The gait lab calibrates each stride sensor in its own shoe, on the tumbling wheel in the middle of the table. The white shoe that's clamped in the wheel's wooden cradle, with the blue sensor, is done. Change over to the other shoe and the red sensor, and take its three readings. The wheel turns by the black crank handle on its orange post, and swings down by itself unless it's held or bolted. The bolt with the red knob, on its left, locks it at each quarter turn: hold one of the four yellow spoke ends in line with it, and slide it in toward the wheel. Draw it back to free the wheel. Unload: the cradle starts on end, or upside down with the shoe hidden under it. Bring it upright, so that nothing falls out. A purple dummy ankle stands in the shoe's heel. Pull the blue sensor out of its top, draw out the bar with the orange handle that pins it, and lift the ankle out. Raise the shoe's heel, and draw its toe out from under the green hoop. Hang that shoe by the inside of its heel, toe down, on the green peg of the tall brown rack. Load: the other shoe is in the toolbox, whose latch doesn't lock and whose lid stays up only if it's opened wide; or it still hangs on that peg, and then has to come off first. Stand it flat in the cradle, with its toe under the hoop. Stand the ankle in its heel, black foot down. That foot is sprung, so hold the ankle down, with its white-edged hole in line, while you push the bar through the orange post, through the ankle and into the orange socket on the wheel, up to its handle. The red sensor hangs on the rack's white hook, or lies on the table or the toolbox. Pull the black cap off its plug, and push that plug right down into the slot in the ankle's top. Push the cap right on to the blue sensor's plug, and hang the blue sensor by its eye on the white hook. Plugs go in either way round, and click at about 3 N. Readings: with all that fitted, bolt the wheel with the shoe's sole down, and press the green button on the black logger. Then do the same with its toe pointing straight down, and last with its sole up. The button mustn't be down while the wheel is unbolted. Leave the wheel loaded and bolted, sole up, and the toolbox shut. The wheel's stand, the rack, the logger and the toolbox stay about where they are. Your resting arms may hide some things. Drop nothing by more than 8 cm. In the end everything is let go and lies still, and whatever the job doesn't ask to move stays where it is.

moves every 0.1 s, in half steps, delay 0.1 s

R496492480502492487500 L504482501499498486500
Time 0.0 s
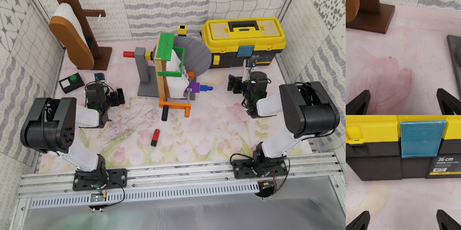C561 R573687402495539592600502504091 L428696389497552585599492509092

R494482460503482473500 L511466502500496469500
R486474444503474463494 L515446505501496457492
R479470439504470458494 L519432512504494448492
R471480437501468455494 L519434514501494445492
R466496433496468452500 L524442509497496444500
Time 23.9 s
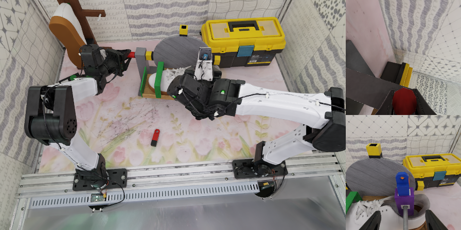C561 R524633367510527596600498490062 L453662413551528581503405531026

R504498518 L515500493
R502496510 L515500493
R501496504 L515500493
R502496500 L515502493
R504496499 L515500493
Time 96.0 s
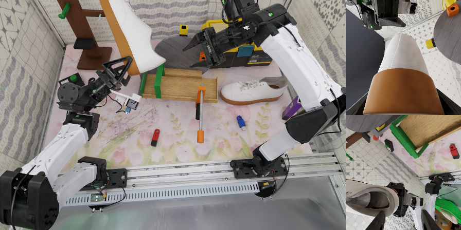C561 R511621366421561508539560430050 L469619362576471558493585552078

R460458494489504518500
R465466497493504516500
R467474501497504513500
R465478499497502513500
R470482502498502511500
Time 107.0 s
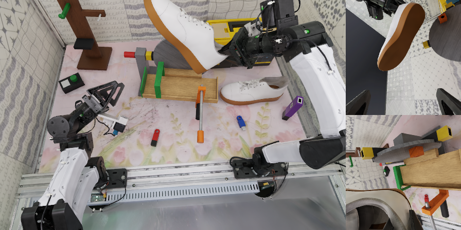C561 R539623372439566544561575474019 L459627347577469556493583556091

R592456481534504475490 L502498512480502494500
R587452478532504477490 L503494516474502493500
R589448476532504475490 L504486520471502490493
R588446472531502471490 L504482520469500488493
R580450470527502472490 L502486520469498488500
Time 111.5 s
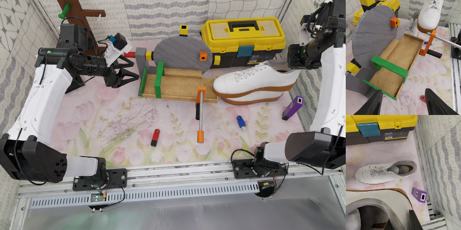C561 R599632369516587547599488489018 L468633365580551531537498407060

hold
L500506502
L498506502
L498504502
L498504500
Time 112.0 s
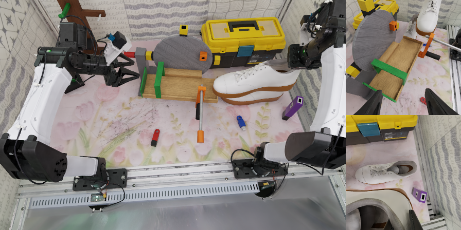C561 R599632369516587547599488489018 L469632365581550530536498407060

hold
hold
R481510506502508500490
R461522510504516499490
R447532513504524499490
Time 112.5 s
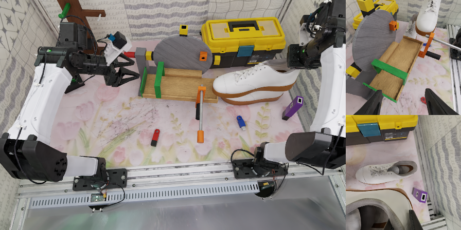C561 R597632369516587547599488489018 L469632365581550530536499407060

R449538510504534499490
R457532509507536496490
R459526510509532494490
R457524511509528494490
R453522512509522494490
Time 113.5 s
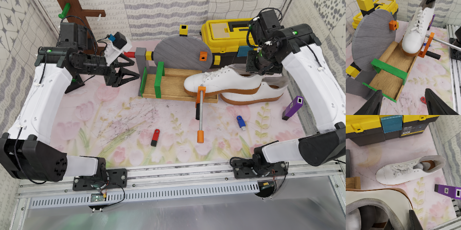C561 R572642372519587545597489479018 L469633365581550530536498407060

R493510507507512493490
R498508509508512490490
R496508509506510491490
R494510509506510491490
R498508509506510491490
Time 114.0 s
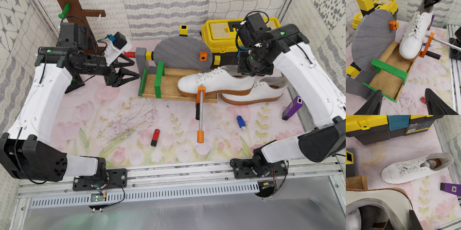C561 R567644372519588544597490478018 L469633365581550530536498407060

R498506509508508490490
R498506509508508490490
R502504508508508488490
R506504509508508488490
R512502508508508488490
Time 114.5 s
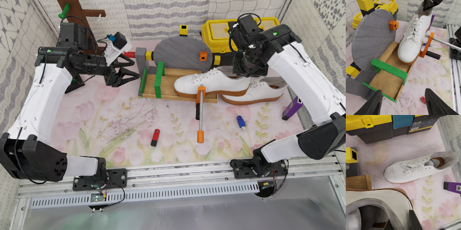C561 R564645372520588544597490478018 L469633365581550530536498407060

R516500507508508490490
R516498507508508490490
R514498507508506490490
R514498507506506491490
R509498506507504493490
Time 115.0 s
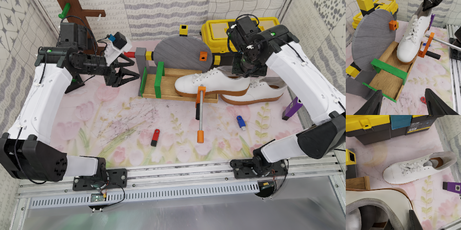C561 R564646373522587544596488476018 L469633365581550530536498407060

R507496505505502495490
R505498503
hold
hold
hold
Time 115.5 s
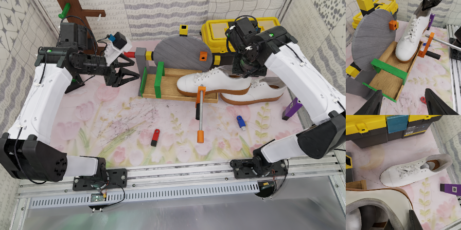C561 R565646374525585546595486474018 L469633365581550530536498407060

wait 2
R484500499
R467502501502500500490
R456506503504500499490
R450508506
R451508508504504499490
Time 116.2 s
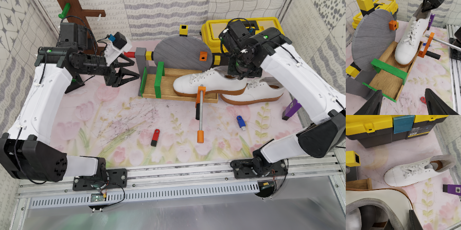C561 R561646373525584548596485476018 L469633365581550530536498407060

R449506508
R449502508
R449502510502504502490
R451500510
R453500510502504502490
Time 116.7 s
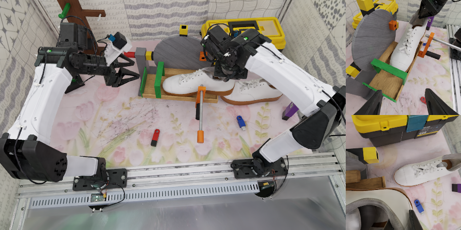C561 R550648374524583550596486476018 L469633365581550530536498407060

R455498507
R455498507
R457498509500504500490
R463500508
R476498505
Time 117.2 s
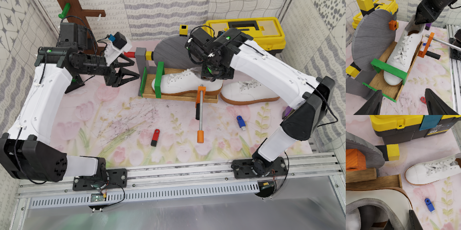C561 R541649375523584550596488476018 L469633365581550530536498407060

R482498504500506500490
R482498504
R482500504502504500490
R486500503
R487500505502502500490
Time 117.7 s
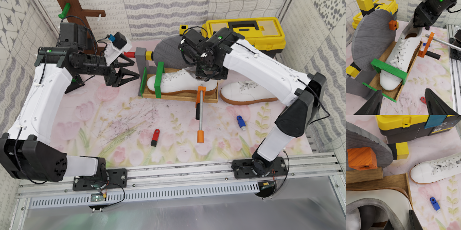C561 R536650376522584550596490475018 L469633365581550530536498407060

R485502507
R481502508500504502490
R479502508
R483500508
R487500507
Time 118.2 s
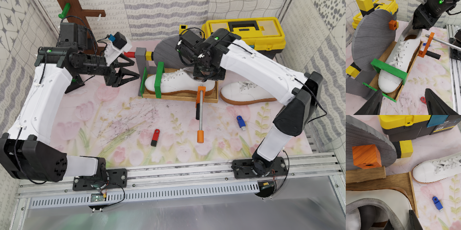C561 R534651376522584549596490474018 L469633365581550530536498407060

R491498504
R491498504
R491498504
R491498504
R493498504
R495500503
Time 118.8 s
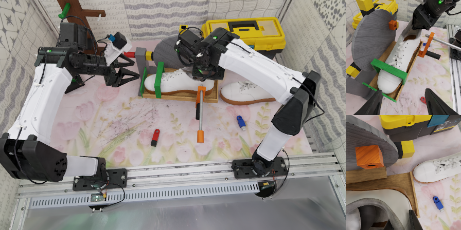C561 R533651376522584549596490474018 L469633365581550530536498407060

R495502503
R496502503
R497502505
R497502505
R497502505
R497502505
R497502505
R497502505
R497502505
R496500503
R496500503
R501512504504498507490
R505522503506498511490
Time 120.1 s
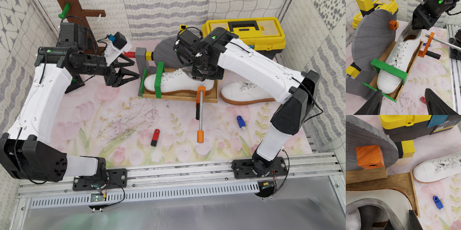C561 R533651376522584549596490474018 L469633365581550530536498407060

R509530502507496515490
R507530505508496517490
R505528505507496513490
R499520506506496509490
R499520506506496507490
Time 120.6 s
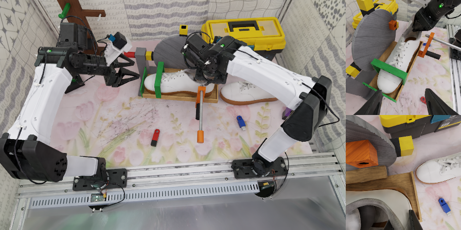C561 R535654376516584552597498474018 L469633365581550530536498407060

R501522506506496509490
R503526505506496511490
R503526505504496511490
R499520506504496507490
R497516507
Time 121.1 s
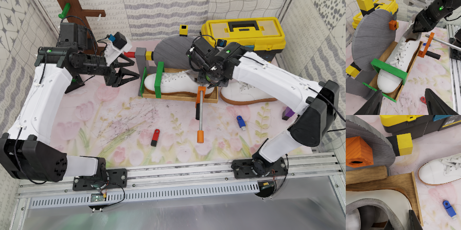C561 R536657376511583555597504475018 L469633365581550530536498407060

R497516505
R497516505
R497516505
R497516505
R497516505
R497516505
R498508502500498500490 L500502498515500505500
R500500500 L499502494530502508500
L497500495545504511500
L498492500556506513500
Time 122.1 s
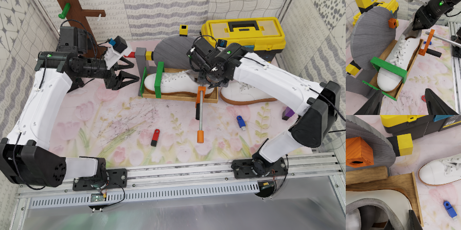C561 R536657376510583555597504475018 L469634363580551533536504407060

R502500502500500500514 L497490507560506514500
L498492511560506514500
R502500502500500500518 L498490511560506514500
R509506492495498495506 L498488511560506514500
R510506488493496493500 L498486509562506516505
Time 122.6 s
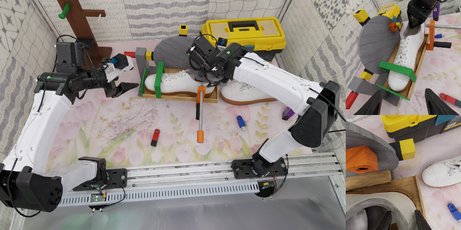C561 R535656377509581558596508473035 L468635360578545544530534411060

R512508487492496491500 L498486509562504516505
R512508487493496493500 L497484507562504516506
R512508487493496493500 L497482507562504516500
R506482470493496493500 L498480509560502514505
R503458453493498493500 L498482509556502513500
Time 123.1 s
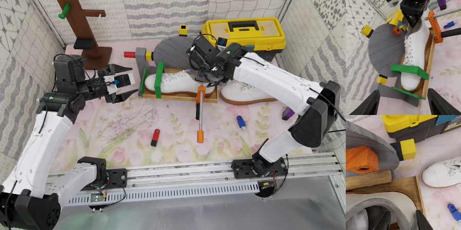C561 R535655377509581557596508474036 L467636358576536555523564426067

R502450451495500495500 L498482509547502511500
R519446453494502491500 L498480509548500513500
R534442458495504487500 L497480505551500512500
R540454467495504485500 L499482504543500510500
R562472485493504477500 L497482505541500510507
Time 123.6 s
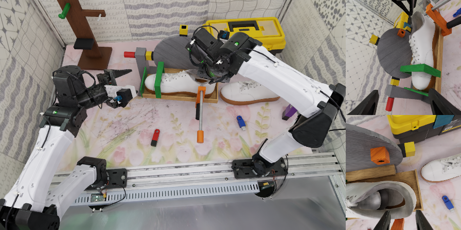C561 R534642371506582557597509476036 L467636356575526561516582445069

R584488501490504471500 L499478504541500510507
R599486515491504467500 L498484502541500510500
R604494520492502471505 L498486500541500510500
R602504518491496475505 L496482501543500510500
R601514516492494479500 L496480501543498510500
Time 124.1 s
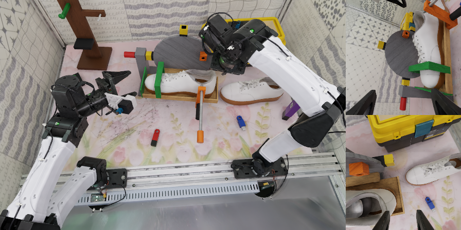C561 R547638374517583553596498472039 L467636354574517565510593464076

R595524513491492486500 L496480499545498509508
R584532513492488491500 L496480499545498509508
R577538517493488495500 L497480496543498510500
R573540518493486497506 L497478496543498510500
R568540521496484501506 L497478495545498509500
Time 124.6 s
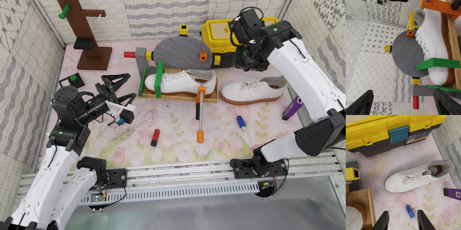C561 R567643379523584549595491471042 L466636352574508567504599484083

R565542519498484502500 L497480495545498509500
R565542519501482504500 L496480493545498509506
R563542518501482504500 L494478493545496509506
R563540520503482504500 L496476491545496509500
R561540520503482505505 L496478489545498509500
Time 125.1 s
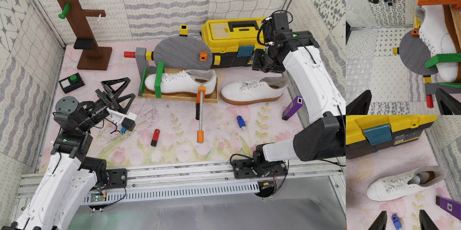C561 R584651383520586548596492474046 L466637350574497568498600506088

R563540518505482505505 L496478489543498510500
R563538518506482507500 L496480489543498510500
R563540518505480505500 L495480485545498509500
R563540518507480505500 L495480485545498509500
R561548518505480505500 L494480483545498509500
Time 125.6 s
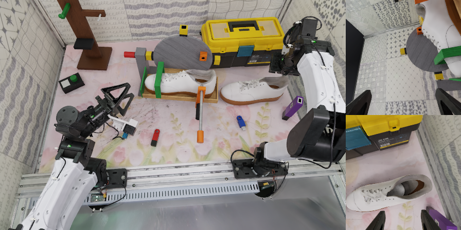C561 R601657385516585550597496477050 L465637348574488567491596527088

R561550518503482505500 L496478482545498509500
R555546517505482505500 L496478480542498508500
R546540515505484505500 L496480482538498507500
R535536511505484505500 L495480485534496505500
R516526507503486505500 L496480489527498503500
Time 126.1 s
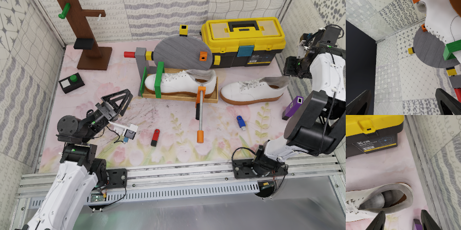C561 R616664388512584553598498481050 L465637345574478564486588546088

R503532505501490506500 L498476498521498502500
R496536503501492504500 L497476507516498501500
R496542503499494504500 L498478511515498501500
R498542498499496504500 L498478511513498502500
R500538500499496504500 L497474507515498501500
